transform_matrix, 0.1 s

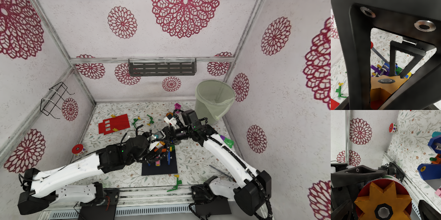R 197 -40 294, -5 92 -39, 26 -37 -89, 91. L 190 -19 288, 61 -58 -53, -78 -54 -30, 72. Camera -116 -46 884, 65 -3 -76, -4 -100 0
right matrix: 0.965 0.257 -0.046 0.197 0.141 -0.365 0.920 -0.040 0.219 -0.895 -0.389 0.294; gripper: 0.091
left matrix: 0.110 -0.781 0.615 0.190 -0.601 -0.545 -0.585 -0.019 0.791 -0.305 -0.530 0.288; gripper: 0.072

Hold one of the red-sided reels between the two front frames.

right matrix: 0.962 0.262 -0.077 0.192 0.169 -0.349 0.922 -0.062 0.215 -0.900 -0.380 0.305; gripper: 0.092
left matrix: 0.111 -0.785 0.610 0.189 -0.596 -0.544 -0.591 -0.019 0.795 -0.298 -0.528 0.289; gripper: 0.030
